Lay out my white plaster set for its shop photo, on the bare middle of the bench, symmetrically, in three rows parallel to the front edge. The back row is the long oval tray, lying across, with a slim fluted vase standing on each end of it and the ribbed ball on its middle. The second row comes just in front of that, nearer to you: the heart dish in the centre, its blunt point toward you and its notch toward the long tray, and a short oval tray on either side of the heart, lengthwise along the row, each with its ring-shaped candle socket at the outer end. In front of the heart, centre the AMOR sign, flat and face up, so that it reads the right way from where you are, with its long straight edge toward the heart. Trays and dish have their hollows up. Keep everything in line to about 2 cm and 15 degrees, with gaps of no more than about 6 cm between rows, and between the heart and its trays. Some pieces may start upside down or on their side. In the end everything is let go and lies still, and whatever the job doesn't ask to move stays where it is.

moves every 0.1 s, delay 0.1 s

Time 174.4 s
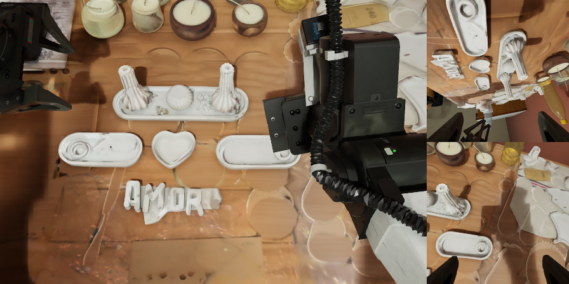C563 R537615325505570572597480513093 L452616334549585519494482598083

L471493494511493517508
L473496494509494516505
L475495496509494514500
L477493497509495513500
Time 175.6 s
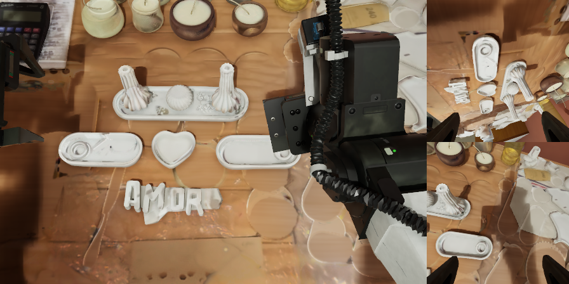C563 R537615325505570572597480513093 L442620327530592527492474596091

L489488504507497506500
L490488503507498505500
L490488503507498505500
L490488503506498505500
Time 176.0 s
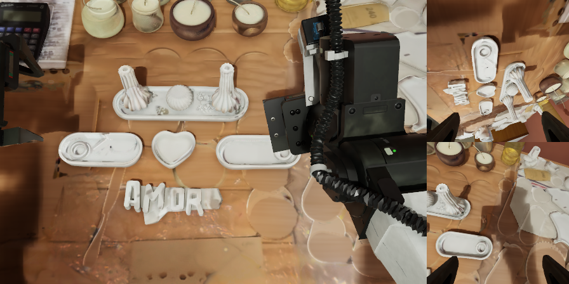C563 R537615325505570572597480513093 L442620327529592528492473596091

L491489503505498504500
L494493503503499503500
L497497503
L499497503
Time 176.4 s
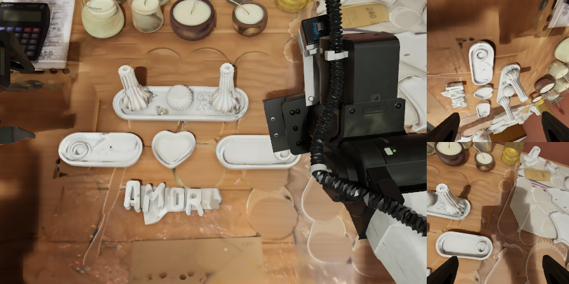C563 R537615325505570572597480513093 L440618327525591532491469595091

L500497502
L500497502
L500497502
L500497502
L500497502
L500498502
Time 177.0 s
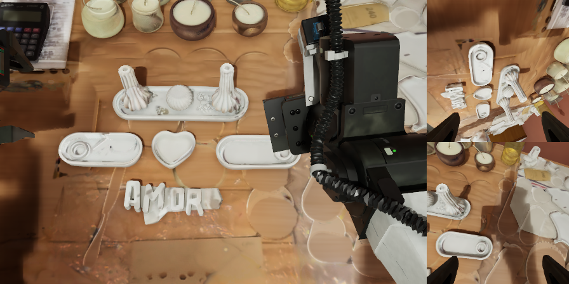C563 R537615325505570572597480513093 L440618328524591533491468594091

L501498501
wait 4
R494503500498498500500
R488507500497496501500
R476514500495491501500
R464521500492487501500
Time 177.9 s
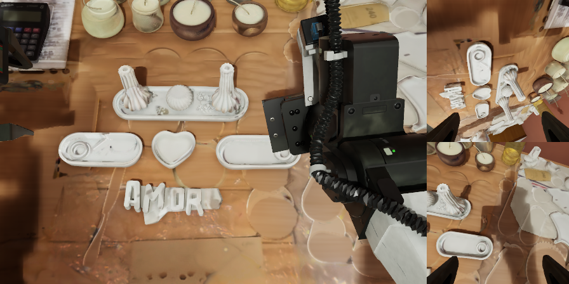C563 R536615325505570572597480513093 L439617328524591534492468594091

R470520500492489501500
R468522500491488501500
R465521500492487502500
R458523500491484502500
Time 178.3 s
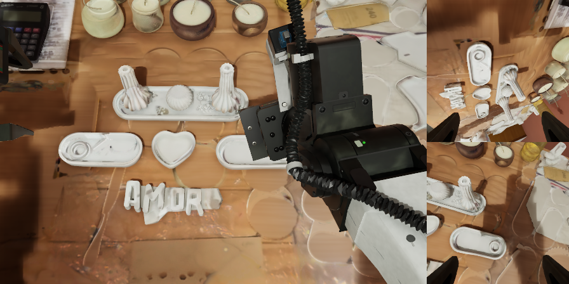C563 R527620325497574567595482525093 L439617328524591534492468594091

R455524501490483502500
R454522502491483502500
R453518503492483502500
R451515504493483503500
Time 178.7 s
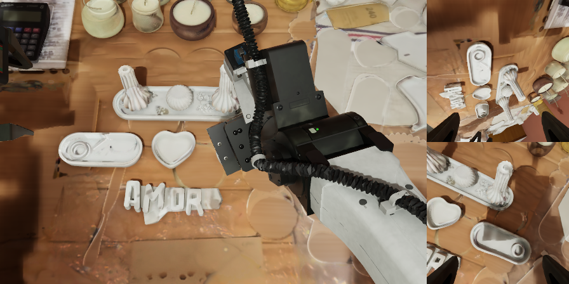C563 R516629324487581556590486541093 L439617328524591534492468594091

R451514505493483503500
R454514504492484503500
R466510503494488503500
R470508502495489502500
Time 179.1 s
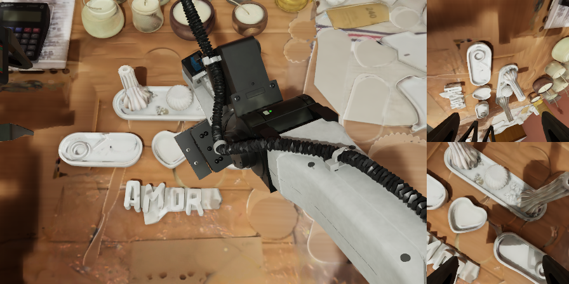C563 R503635325477585547583492555093 L439617328524591534492468594091

R473508501495490502500
R472508502495490502500
R475509501495491502500
R478508500495492501500
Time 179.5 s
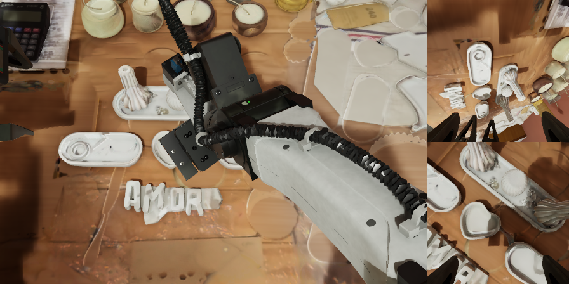C563 R497637325473587542579495561093 L439617328524591534492468594091

R482505501496494501500
R483505501497494501500
R484505500496494501500
R484507499496494501500
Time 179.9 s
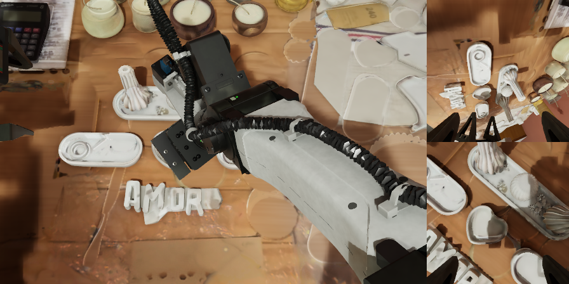C563 R494638325471587540576496564093 L439617328524591534492468594091

R482507499496494501500
R484507499496494501500
R486505500496495501500
R489503500497496501500
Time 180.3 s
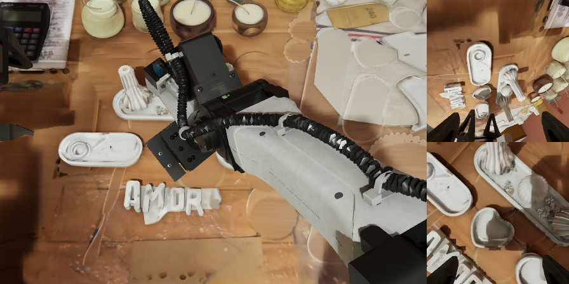C563 R492640325470588537574497567093 L439617328524591534492468594091

R491503500497497500500
R492503499497497500500
R492503499497497500500
R494504497497497500500
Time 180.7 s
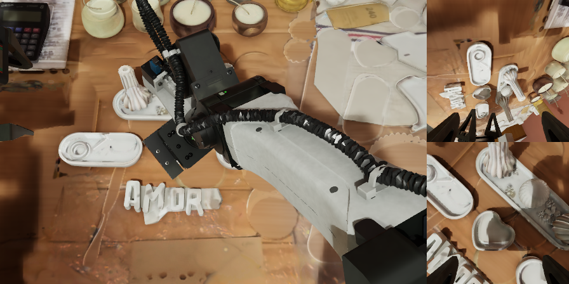C563 R490639326469587537574498568093 L439617328524591534492468594091

R497505496497498499500
R500504496
R501502497
R501501498
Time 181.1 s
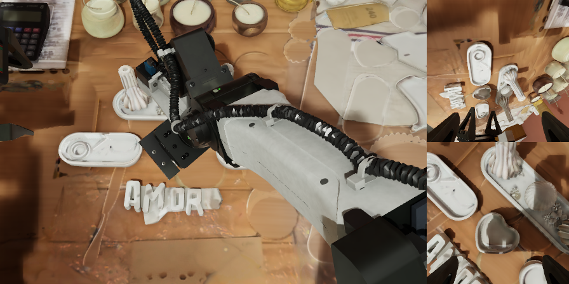C563 R489640326468588535572499569093 L439617328524591534492468594091

hold
hold
hold
hold
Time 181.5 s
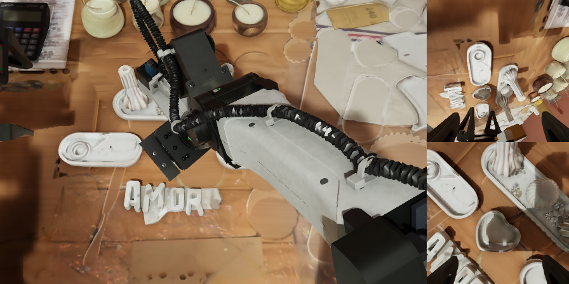C563 R489641325468589534572499569093 L439617328524591534492468594091

R499505502
R498510503
R496520504500499501500
R495524506
R495523506
R497523503
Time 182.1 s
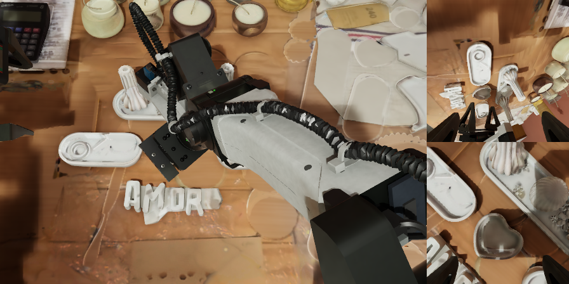C563 R488645326468589532572500570093 L439617328524591534492468594091

R498521502
R498519501
R498517500501499501500
R499514499
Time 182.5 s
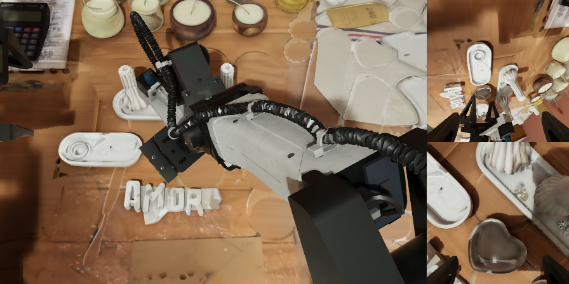C563 R487649328468589533572500570093 L439617328524591534492468594091

R500515499
R500516499
R500518498
R501516497
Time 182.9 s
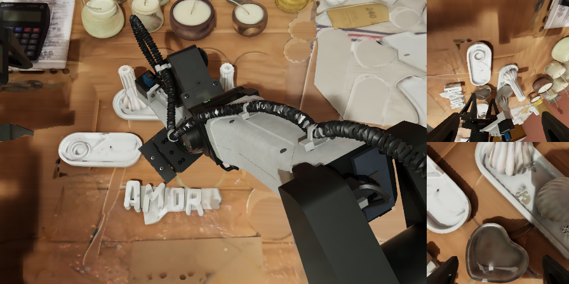C563 R487651329467588533571500570093 L439617328524591534492468594091

R501512497
R501509497
R502509497
R502509496
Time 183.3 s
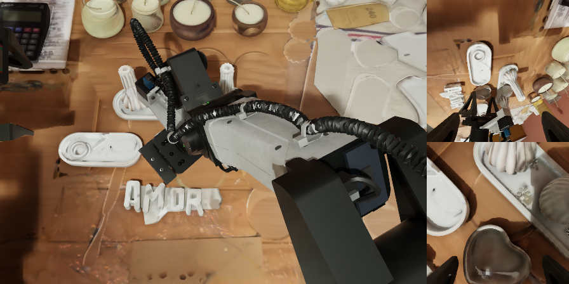C563 R486653329467588533571500570093 L439617328524591534492468594091

R502509496
R502508496
R501505498
hold
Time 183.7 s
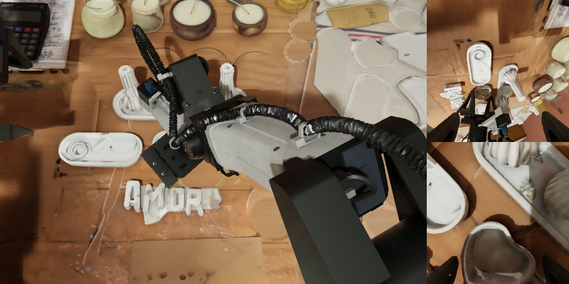C563 R487655328467589533571500570093 L439617328524591534492468594091

hold
hold
hold
hold
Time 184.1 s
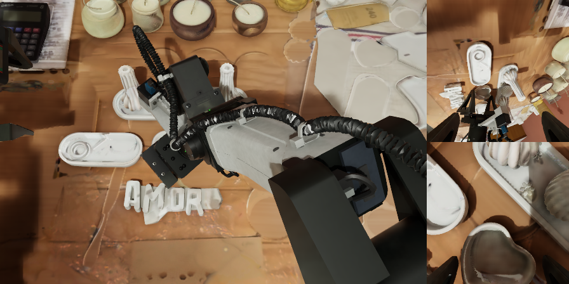C563 R487655328467588533571500570093 L439617328524591534492468594091

R500500499500500499463
R500500500500500499463
R501500500500500499480
R502500500500500499483
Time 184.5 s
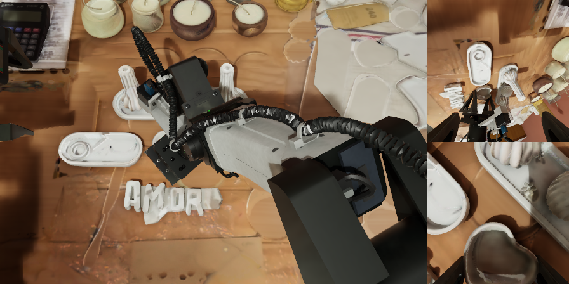C563 R486655328467588533571500571074 L439617328524591534492468594091

R502500501500500499483
R502500501500500499483
R502495501
R502490500
R502481500
R502471500
R501465501
R500459503
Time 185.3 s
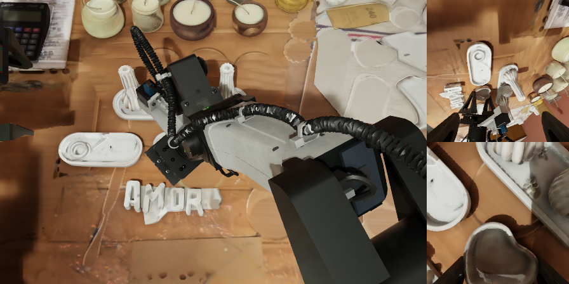C563 R487655327468590531570501571074 L439617328524591534492468594091

R499462505504501502490
R499467505505501502490
R499474505504501502490
R498477506504501502490
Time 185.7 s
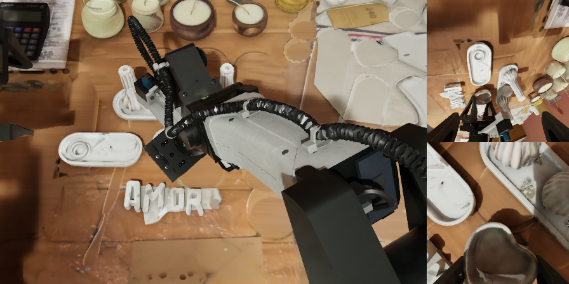C563 R487650326469590529570501571074 L439617328524591534492468594091

R498476507505501503490
R497476508505501503490
R497477508505501503490
R498483506504501502490
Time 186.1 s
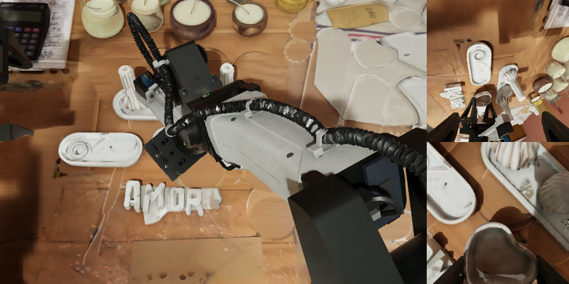C563 R487648327468590531570501571074 L439617328524591534492468594091

R500493503
R502501500
R502504499
R502503500
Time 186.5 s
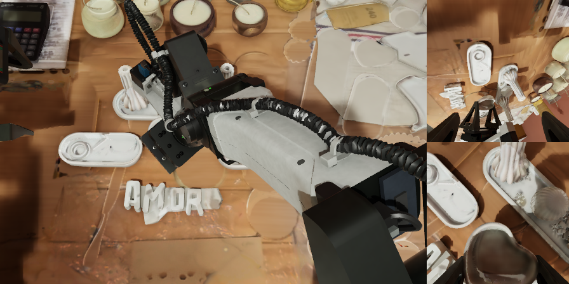C563 R486644328467588533570500571074 L439617328524591534492468594091

R501503500
R501503500
R501503500
R501503500
R501503500
R500503500
R500503500
R500503500
R500503500
R500503500
R500502500
R500502500
R500502500
R503506500
R506510500499499500490
R506517500
R506521499
R505523499
R503517500
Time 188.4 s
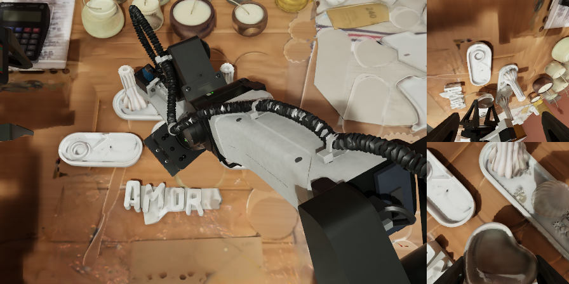C563 R488647327467589533571500570074 L439617328524591534492468594091

R501514501
R500512501
R501515500
R501514499
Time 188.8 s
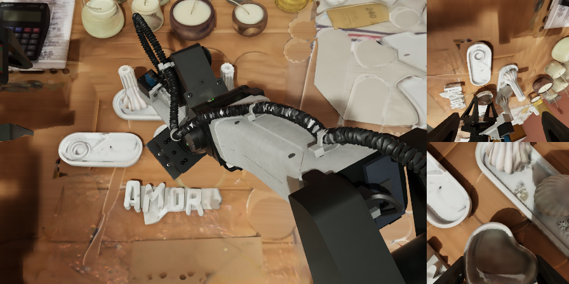C563 R488650328467589533571500570074 L439617328524591534492468594091

R501513499
R501513500
R501512499
R501510499
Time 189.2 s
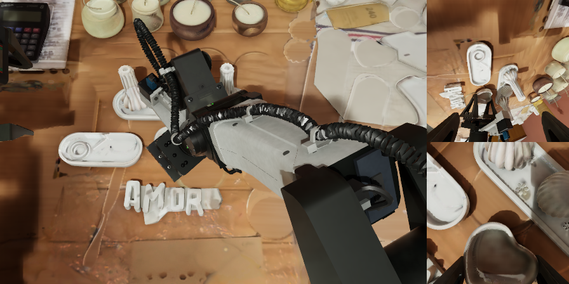C563 R488652328467588533571500570074 L439617328524591534492468594091

R502508498
R501506499
R502507498
R502507498
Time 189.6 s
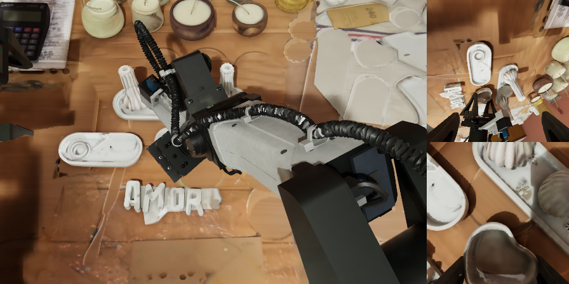C563 R488653328467588533571500570074 L439617328524591534492468594091

R502506498
R500504499
R498501499
R498500499
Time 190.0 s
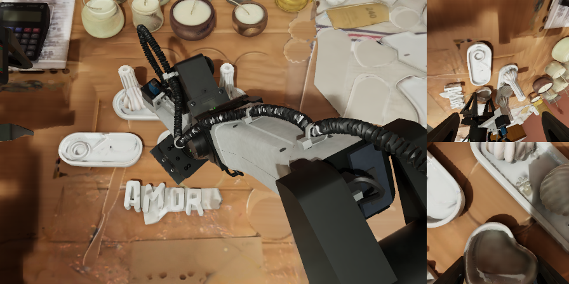C563 R489655328468589533570499571074 L439617328524591534492468594091

R498500498
R499500498
hold
hold
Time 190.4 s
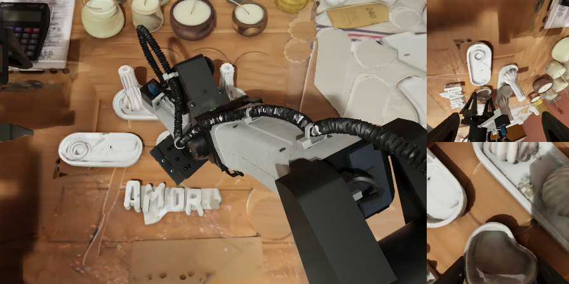C563 R488655328467589533570500572074 L439617328524591534492468594091

hold
hold
R500501500500500500519
R500502500500500500519
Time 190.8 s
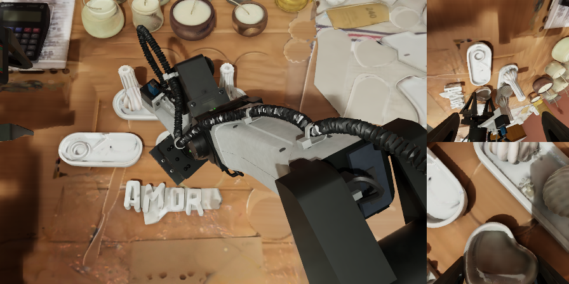C563 R488655328467588532570500572074 L439617328524591534492468594091

R500502500500500500515
R500503499
R501496499
R501490499
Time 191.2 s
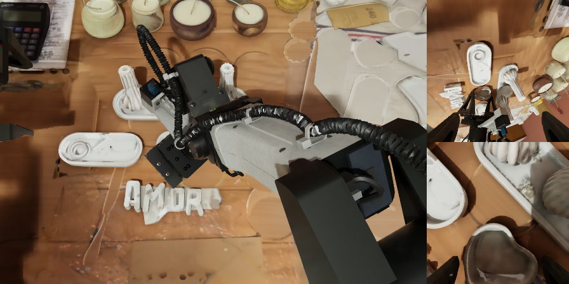C563 R488655328466588533570500572091 L439617328524591534492468594091

R502476499
R502463499
R512446499502502499500
R523432498505504498500
R540432494506507495500
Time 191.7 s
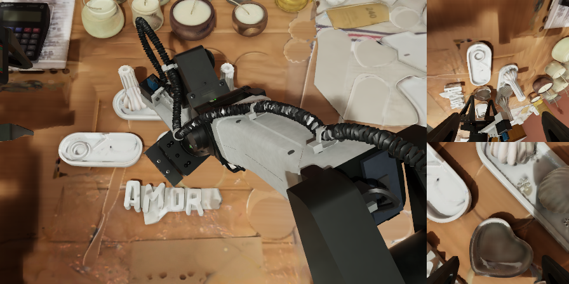C563 R489649327467589531570501571091 L439617328524591534492468594091

R552439490506509492500
R555453489505509490500
R553463488504509489500
R550469487503508488500
